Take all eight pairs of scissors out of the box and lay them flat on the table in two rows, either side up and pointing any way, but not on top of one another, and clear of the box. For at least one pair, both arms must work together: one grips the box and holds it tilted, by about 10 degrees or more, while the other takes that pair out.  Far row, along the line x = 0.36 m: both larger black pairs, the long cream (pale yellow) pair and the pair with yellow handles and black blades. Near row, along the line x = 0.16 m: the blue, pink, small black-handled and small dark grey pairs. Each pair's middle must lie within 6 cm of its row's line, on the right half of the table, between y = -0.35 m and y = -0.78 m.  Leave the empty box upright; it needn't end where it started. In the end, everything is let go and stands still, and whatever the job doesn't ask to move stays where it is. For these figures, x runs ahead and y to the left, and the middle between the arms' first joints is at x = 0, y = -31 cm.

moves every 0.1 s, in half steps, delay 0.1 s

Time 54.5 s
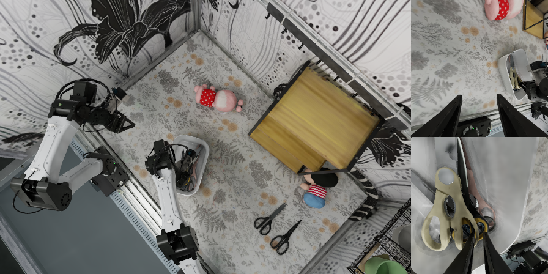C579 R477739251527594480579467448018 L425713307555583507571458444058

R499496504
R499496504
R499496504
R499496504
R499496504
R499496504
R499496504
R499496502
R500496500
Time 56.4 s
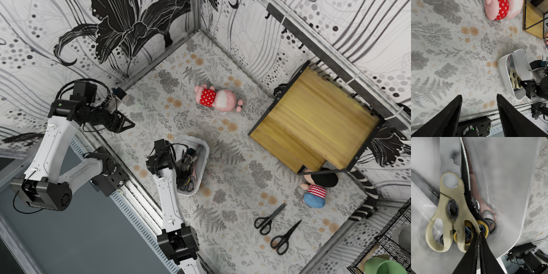C579 R478739252526595481580468449005 L425713307555583507571458444058

R501518496
R501518496
R498484482498500499496
R497452469
R504434463502500501496
R513420460506500502496
R518408464521502508496
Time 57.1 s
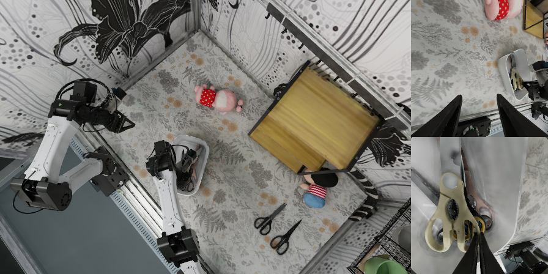C579 R478736250526595481580468449005 L425713307555583507571458444058

R517402472534502513496
R518414481535502514496
R515428495534502513496
R507458505522500509496
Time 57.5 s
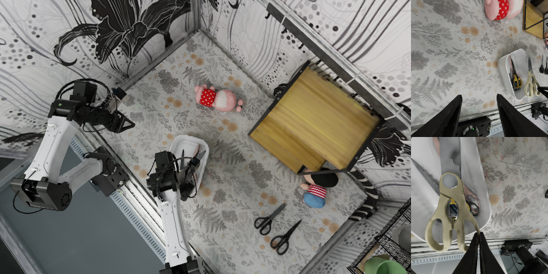C579 R482722244522597493581478445005 L425713307555583507571458444058

R500484506513498505496
R495504507504498501496
R494512504498500499496
R494508504
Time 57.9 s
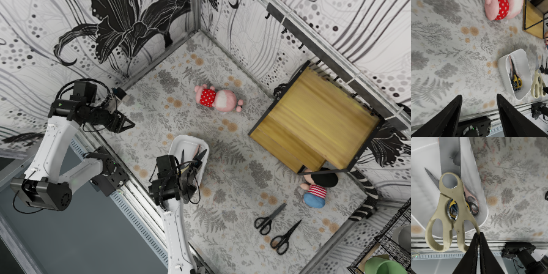C579 R483719244520598498581482444005 L425713307555583507571458444058

R494506504
R496506505
R496506505
R497506503
R496506505
R496506505
R496506505
R496506505
R496506505
R496504505
R497500503
hold
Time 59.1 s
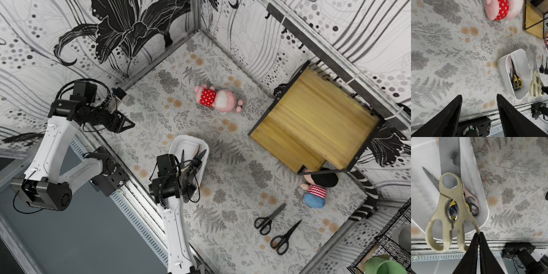C579 R482721244520598497581481444005 L425713307555583507571458444058

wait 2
R515490495506502502496
R529482492509502504496
R555482479511504504496
R581478469514504508496
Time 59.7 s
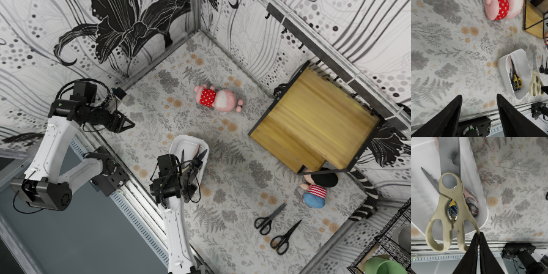C579 R484721243520598496580481444005 L425713307555583507571458444058

R608478460518506509496
R624484458521504508496
R631502456519502507496
R630516458519500507496
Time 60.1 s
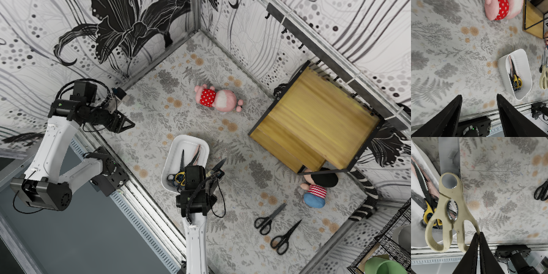C579 R503720235517598499576486437005 L425713307555583507571458444058

R628532464519498505496
R624540467521496506496
R625542471524494505496
R625540475525494503496
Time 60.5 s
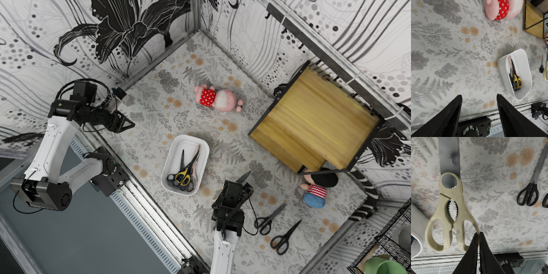C579 R525726224513599500571490431005 L425713307555583507571458444058

R611564479519492505496
R595588481514490508496
R559600493510488508496
R529604503507486505496
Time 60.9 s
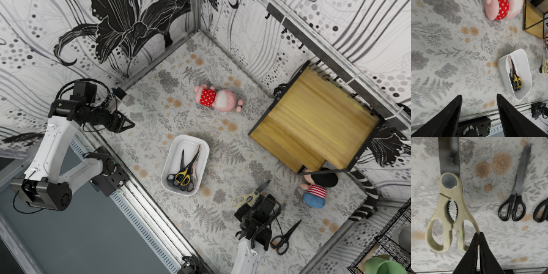C579 R544737216510599503568495427005 L425713307555583507571458444058

R510578513511488500496
R505556521514490497496
R503544520511492498496
R495544513508494501496
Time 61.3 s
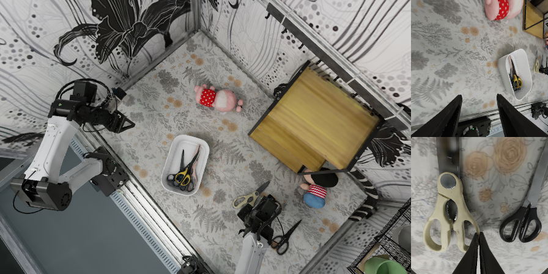C579 R547748216510599504570496429005 L426713307555583507571458444058

R492536505504496501496
R488532498502496505496
R487514499503496503514
R490502503506496502512
